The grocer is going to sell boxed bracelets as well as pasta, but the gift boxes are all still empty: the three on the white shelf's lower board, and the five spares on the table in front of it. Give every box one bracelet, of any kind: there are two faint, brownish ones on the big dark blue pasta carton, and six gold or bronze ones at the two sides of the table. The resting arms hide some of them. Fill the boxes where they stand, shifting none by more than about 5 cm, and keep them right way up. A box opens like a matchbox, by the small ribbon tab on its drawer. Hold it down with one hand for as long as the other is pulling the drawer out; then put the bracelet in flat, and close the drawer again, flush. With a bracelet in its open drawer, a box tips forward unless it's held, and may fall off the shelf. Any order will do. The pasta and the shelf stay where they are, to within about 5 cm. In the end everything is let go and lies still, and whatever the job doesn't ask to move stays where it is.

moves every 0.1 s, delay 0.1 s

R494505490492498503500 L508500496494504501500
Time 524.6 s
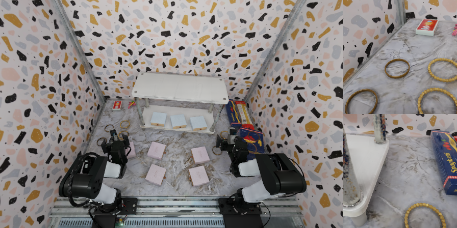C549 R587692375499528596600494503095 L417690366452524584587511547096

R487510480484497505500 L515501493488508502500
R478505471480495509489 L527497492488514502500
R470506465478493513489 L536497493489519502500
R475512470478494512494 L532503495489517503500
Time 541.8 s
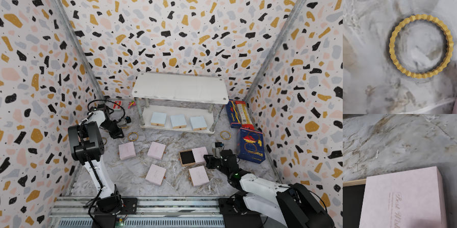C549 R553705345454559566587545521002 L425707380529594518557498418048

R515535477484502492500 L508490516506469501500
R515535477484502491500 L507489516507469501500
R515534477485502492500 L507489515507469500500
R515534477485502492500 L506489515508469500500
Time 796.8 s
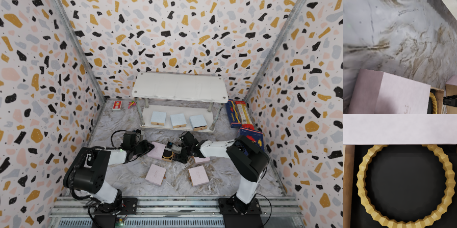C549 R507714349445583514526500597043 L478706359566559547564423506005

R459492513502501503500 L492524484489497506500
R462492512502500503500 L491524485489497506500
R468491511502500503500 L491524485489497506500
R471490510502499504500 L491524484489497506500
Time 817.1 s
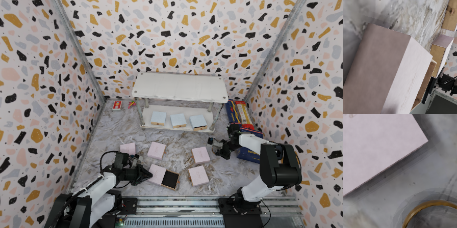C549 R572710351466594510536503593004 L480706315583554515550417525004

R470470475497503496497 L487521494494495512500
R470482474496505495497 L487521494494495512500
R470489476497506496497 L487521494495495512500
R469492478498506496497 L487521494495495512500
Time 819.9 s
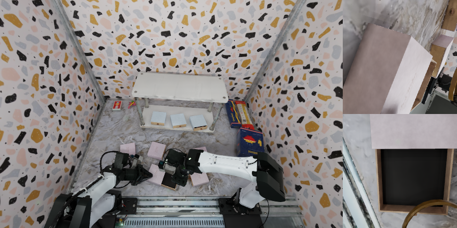C549 R510696309477597497530510595004 L480706315583554515550417525004

R486500502504502502497 L487521494494495512500
R487500502504501502497 L487521494494495512500
R486500502504501502497 L487521494495495512500
R487500502504501502497 L487521494495495512500
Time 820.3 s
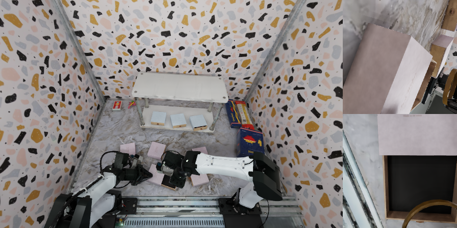C549 R508698307478597497530510595004 L480706315583554515550417525004

R489498503504501502497 L487521494494495512500
R491497505504502502497 L487522494494495512500
R493497506504502502497 L487522494494495512500
R494497506504501502497 L487521494494495512500
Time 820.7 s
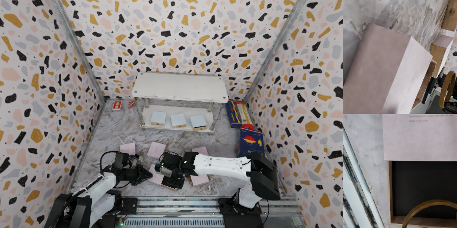C549 R506698306477597496530510595004 L480706315583554515550417525004

R494497505504501502497 L487521494494495512500
R494497505504501502497 L487521494495495512500
R494497505504501502497 L487521494495495512500
R495497505504501502497 L487521494494495512500
R495497505504501502497 L487522493494495512500
R495498505504501501497 L487522494494495512500
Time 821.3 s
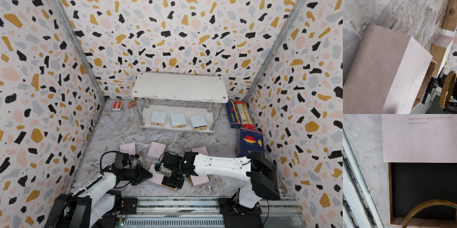C549 R506698307477597497531510595004 L480706315583554515550417525004

R496498504503501501497 L487521494494495512500
R496498504503501501497 L487522494494495512500
R496498503503501501497 L487521494494495512500
R496498503503501501497 L487521494494495512500
R496498503503500501497 L487521494495495512500
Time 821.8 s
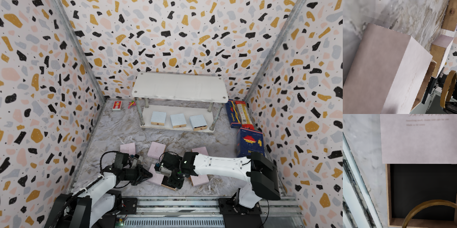C549 R506698307477597498531509595004 L480706315583554515550417525004

R496498504503500501497 L487521494495495512500
R496498504503500501497 L487521494494495512500
R496498504503500501497 L486522494494495512500
R496498504503500501497 L487522494494495512500
R496498504503500501497 L487521494494495512500
R497498503 L487521494495495512500
R498499502 L487521494495495512500
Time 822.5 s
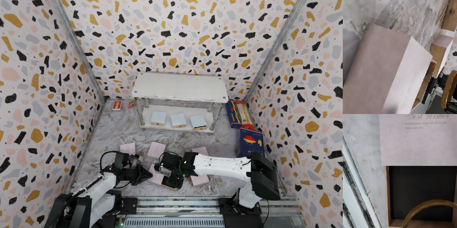C549 R505697307476597499531508595004 L480706315583554515550417525004

L487521494494495512500
L487522494494495512500
L487522494494495512500
R494506500501500502497 L487521494494495512500
R488512499501499503497 L487521494494495512500
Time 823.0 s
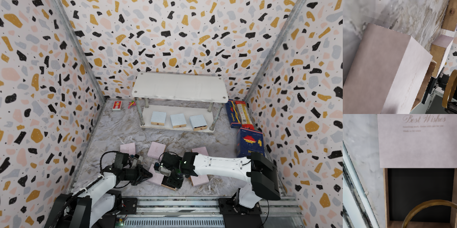C549 R505697308476597501531507595004 L480706315583554515550417525004

R488516498 L487521494495495512500
R493520497 L487521494494495512500
R500519498499500499497 L487521494494495512500
R506518499 L487522494494495512500
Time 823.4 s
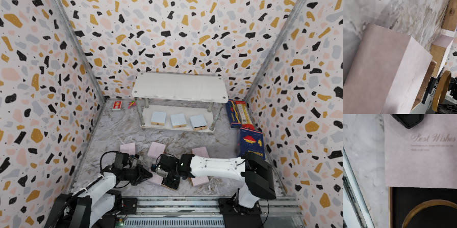C549 R500700308473596501529507595004 L480706315583554515550417525004

R508515499499501497497 L487521494494495512500
R508514499499501497497 L487521494494495512500
R507515500499501498497 L487521494495495512500
R506516499 L487521494495495512500
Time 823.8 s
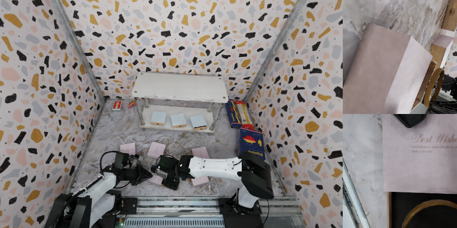C549 R500703308473596501529507595004 L480706315583554515550417525004

R506516498 L487521494494495512500
R506515498500501498497 L487522494494495512500
R507514497 L487522494494495512500
R508512497 L487521494494495512500
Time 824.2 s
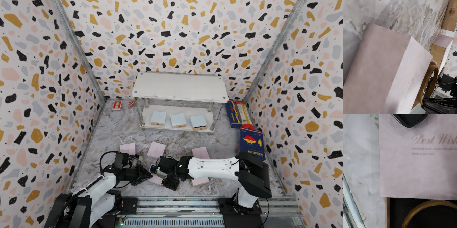C549 R500705308473596502529507595004 L480706315583554515550417525004

R507510498 L487521494494495512500
R507508498 L487521494495495512500
R508508498 L487521494495495512500
R508508498 L487521494494495512500
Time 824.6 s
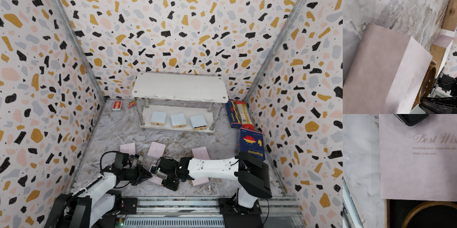C549 R500706308472596502529506596004 L480706315583554515550417525004

R508508498 L487522494494495512500
R508508498 L487522494494495512500
R508508498 L487521494494495512500
R507507498 L487521494495495512500
R504504499 L487521494495495512500
R502502500 L487521494494495512500
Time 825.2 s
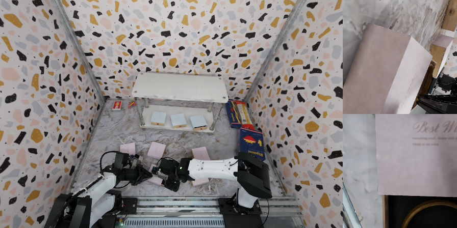C549 R501708307474597502529506595004 L480706315583554515550417525004

L487522494494495512500
L487522494494495512500
R501501500501500499514 L487521494494495512500
R501501500501500499511 L487521494494495512500
R506494499500500498508 L487521494495495512500
R511488497499500496500 L487521494495495512500
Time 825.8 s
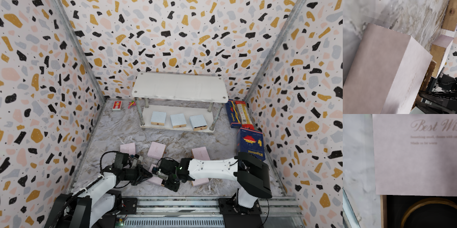C549 R502708307474597503530505595014 L480706315583554515550417525004

R516482500501500501505 L487521494494495512500
R519475504505500507505 L487522494494495512500
R525476505508500512520 L487522494494495512500
R529482507509499514517 L487521494494495512500
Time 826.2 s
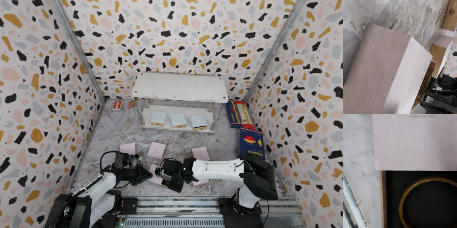C549 R507706306474597503530505595022 L480706315583554515550417525004

R525498510510499514517 L487521494494495512500
R518510511510499514509 L487521494495495512500
R501514512509499513505 L487521494495495512500
R486511514508499512500 L487521494494495512500
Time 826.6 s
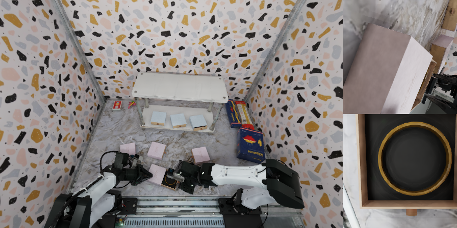C549 R519709307466594509531502595043 L480706315583554515550417525004

R471501516506498509500 L487522494494495512500
R466499514504498504500 L487522494494495512500
R463496515502498502500 L487521494494495512500
R456489517503498503500 L487521494494495512500
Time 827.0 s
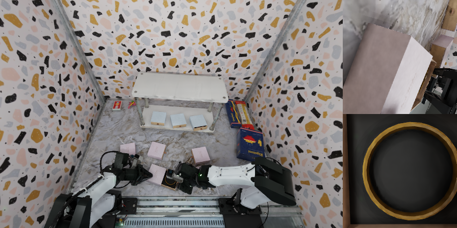C549 R515714309464593511531501595043 L480706315583554515550417525004

R455488518502499504500 L487521494495495512500
R457489517502499503500 L487521494494495512500
R462490514502499503500 L487521494494495512500
R467490512502499502500 L487521494494495512500
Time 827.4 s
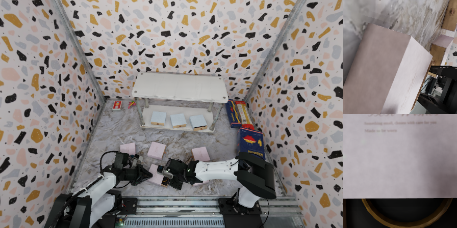C549 R503714314463592512531500595043 L480706315583554515550417525004

R473490509502499502500 L487521494495495512500
R476490508502498503500 L487521494494495512500
R483491505501499502500 L487522494494495512500
R487491504501499503500 L487522494494495512500
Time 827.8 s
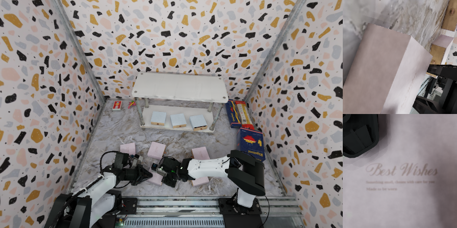C549 R497714316463592512531500595043 L480706315583554515550417525004

R487490504502499504500 L487521494494495512500
R487489504502499504500 L487521494495495512500
R496480503504502504500 L491513497497496508500
R505470503506505504500 L495505499498497504500
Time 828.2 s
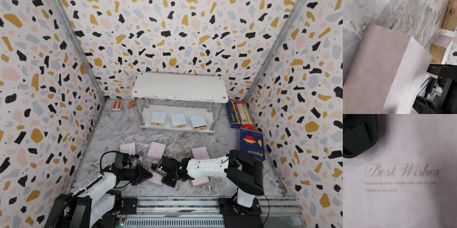C549 R497714316464593512531500595043 L480706315583554515550417525004

R517456511509511509500 L497493494495498503500
R527445518512516512500 L499479489493499501500
R530453524512518512500 L504469500498498502500
R526464528511517511500 L509462515505496501500
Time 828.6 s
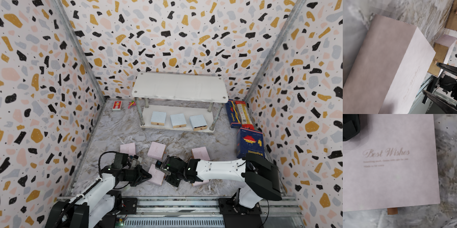C549 R502703317459588522539495592043 L479705313581557514552419529004

R526475531510516510500 L514459528511495501500
R519481525508512508500 L511465528511494500500
R517479526509512509500 L516466534513494498500
R515477528510512511500 L522465539516495497500
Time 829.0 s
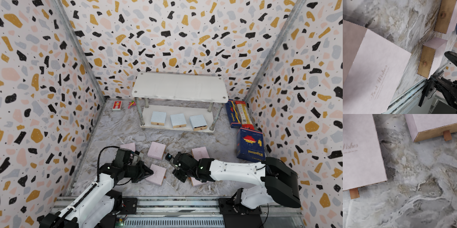C549 R510698324458584535552491585043 L482698317578560518555421526004

R520477532511513512500 L530461544519496495500
R516478527510511510500 L526461542519495494500
R515477528510511511500 L529461544518495494500
R516477529511512511500 L533461545518496494500
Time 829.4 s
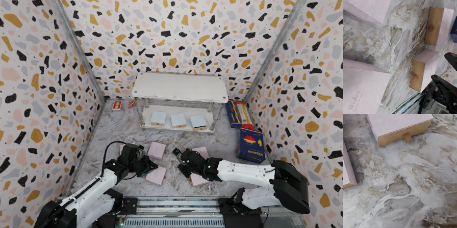C549 R517696331457578545562489578043 L487695324576560523557420521004

R521478532511513511500 L540460547518498494500
R516478527510511510500 L533462541517498493500
R516476529511511511500 L534462542517497493500
R519476531511512511500 L537464542516497493500
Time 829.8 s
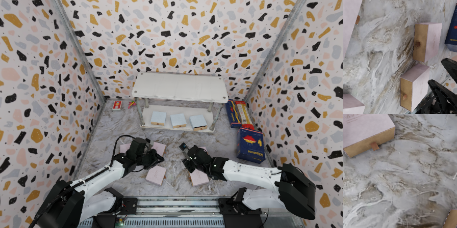C549 R523694339458572555571489569043 L496692333575560528558420516004

R524476534512514512500 L543465544516498494500
R516477526511510510500 L533466536514498493500
R516476526512510510500 L533465537515498493500
R520474529512511510500 L535466537515498494500
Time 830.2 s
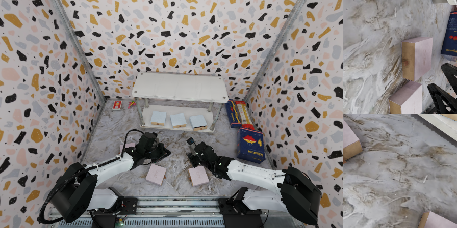C549 R530692346461565565580489559043 L504690342573560532560421511004

R526474534513513511500 L541467539514499494500
R528473535514514511500 L542466541515499494500
R527473534514513511500 L542466542515499494500
R526473534514513510500 L542466541515499494500
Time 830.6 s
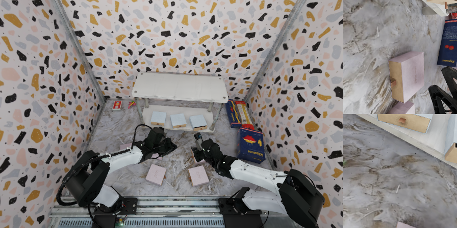C549 R540689356467557575589492545043 L515689353572559536562422506004

R526473535515513510500 L542467540515500495500
R526476535514513510500 L542467540515500495500
R526480534513513509500 L542468539515500495500
R522487533511511508500 L541469539515500495500
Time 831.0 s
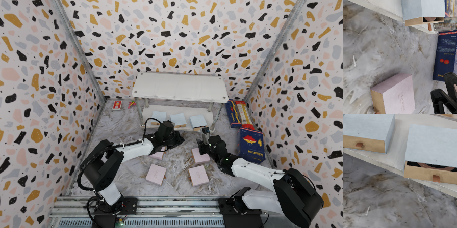C549 R548687365474549583594495533043 L524687362571558540563423501004

R516491531510508507500 L539470537515500496500
R512494528508506505500 L536470535515500495500
R508492523507504505500 L530471529513500495500
R503486516508502505500 L524473526511500495500
